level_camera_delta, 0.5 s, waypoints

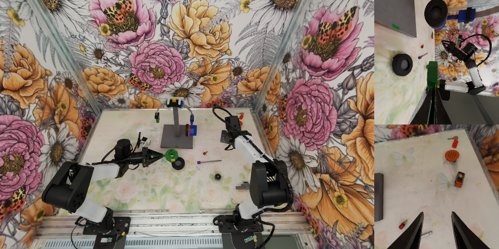R 235 762 542, 14 81 57, 97 -1 -23, 52. L -140 752 422, 96 19 21, 20 -98 0, 7. Camera 887, 0 77 64, 100 0 0

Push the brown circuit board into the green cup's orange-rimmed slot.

R583553541510540498499 L500500500500500500493
